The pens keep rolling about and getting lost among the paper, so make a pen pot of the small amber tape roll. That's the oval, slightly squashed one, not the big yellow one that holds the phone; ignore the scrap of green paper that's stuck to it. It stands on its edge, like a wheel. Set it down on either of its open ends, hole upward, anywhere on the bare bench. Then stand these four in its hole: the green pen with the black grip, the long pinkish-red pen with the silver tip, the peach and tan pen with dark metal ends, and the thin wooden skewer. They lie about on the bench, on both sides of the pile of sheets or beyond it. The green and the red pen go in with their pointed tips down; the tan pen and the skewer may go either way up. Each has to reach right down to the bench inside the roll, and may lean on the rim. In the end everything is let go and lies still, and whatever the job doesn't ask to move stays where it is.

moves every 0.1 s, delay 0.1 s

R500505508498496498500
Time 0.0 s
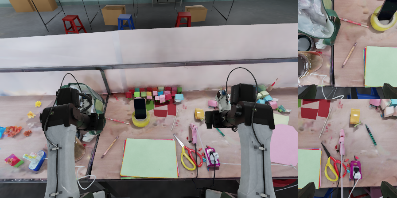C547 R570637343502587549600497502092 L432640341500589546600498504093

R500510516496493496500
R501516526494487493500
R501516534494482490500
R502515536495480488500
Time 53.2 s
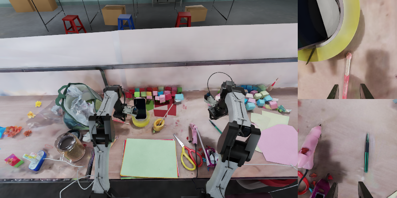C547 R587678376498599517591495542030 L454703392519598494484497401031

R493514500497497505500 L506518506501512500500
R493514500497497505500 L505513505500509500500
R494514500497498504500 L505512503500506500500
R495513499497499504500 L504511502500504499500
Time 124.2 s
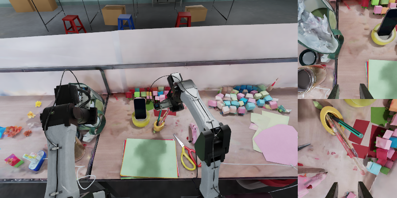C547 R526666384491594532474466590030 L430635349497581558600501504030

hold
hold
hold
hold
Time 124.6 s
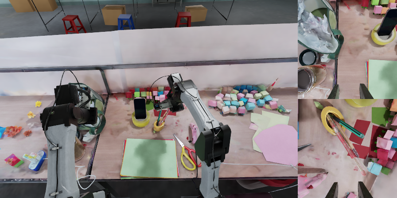C547 R526666384491594532474467591030 L430635349497581558600501504030

done
